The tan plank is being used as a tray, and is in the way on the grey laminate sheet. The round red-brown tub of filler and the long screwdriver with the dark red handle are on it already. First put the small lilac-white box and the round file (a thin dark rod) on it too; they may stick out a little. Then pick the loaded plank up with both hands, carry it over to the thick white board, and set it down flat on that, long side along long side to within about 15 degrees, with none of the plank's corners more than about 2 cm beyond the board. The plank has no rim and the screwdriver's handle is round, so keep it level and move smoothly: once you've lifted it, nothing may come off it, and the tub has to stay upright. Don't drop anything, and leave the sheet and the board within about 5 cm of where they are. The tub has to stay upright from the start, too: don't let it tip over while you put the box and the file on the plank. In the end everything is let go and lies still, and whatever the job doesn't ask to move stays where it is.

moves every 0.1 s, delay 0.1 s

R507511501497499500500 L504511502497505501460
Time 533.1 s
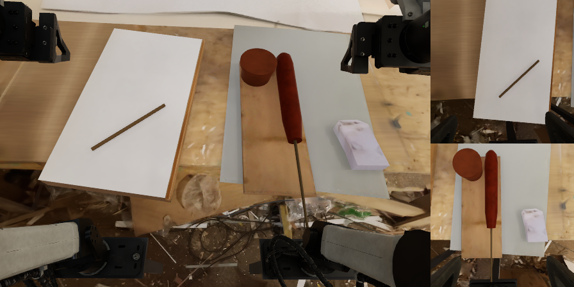C562 R565576324502588547600500497094 L428576327501588548600500498094

R513523502494498500500 L507523504494510502460
R525545504488496499500 L512538506490517504471
R534560507484494499500 L516546510489522506491
R540570510482492499500 L517550513489525507495
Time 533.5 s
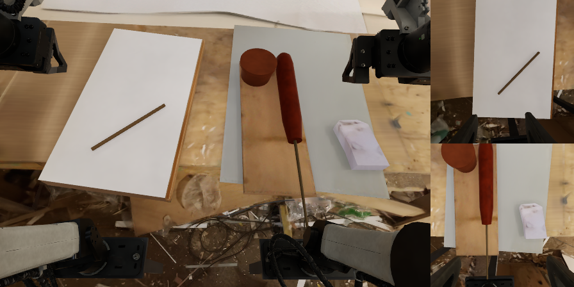C562 R570584324502592538600499497094 L430584326504592540599500490048

R541572511483491499500 L516551514489526507500
R542571511484490499500 L515550514489527508500
R543570510484490498500 L516550514489528508500
R543569508484490497500 L516551513489528508500
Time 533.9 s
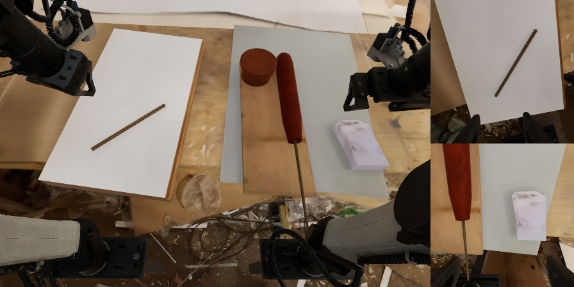C562 R582608326497598518600502502094 L435601329507597524594502465046

R542569505484490496500 L516551512489528507500
R531558501488492496500 L515551511488528507500
R521548498493495496500 L515552510488527507500
R511527496496497497500 L513546508489524506500
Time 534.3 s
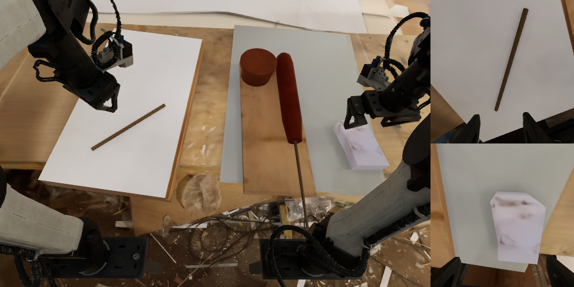C562 R593629329497600504600503509094 L441617333505600509581501441046

R507514496498498498500 L511540505490521505500
R506506496497499498500 L506524503494515504500
R505506494496499499500 L503513500497509502500
R504506492495500500500 L501505497498506501500
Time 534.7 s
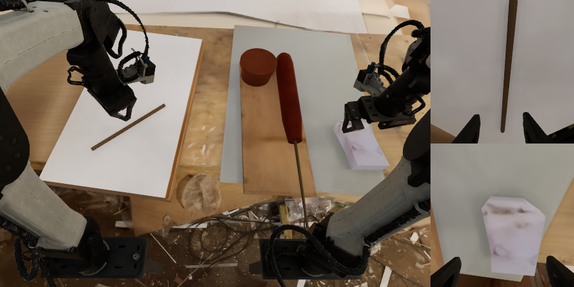C562 R594633330499600505599500511094 L444628336501600501569500428046

R503506491495500500500 L501504495497504501500
R502504492496500500500 L501504494497503501500
R501502493 L501504494497502501500
R499501494 L501504494497502500500
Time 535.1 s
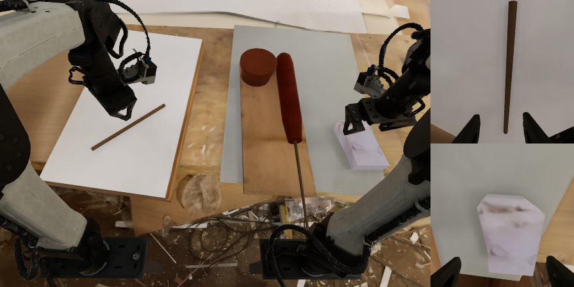C562 R596634329500600503599500512094 L444628336501600501567501426046

R498501495 L501503495
R498501496 L501502496
R497501496 L500501496
R497501496 L500501496
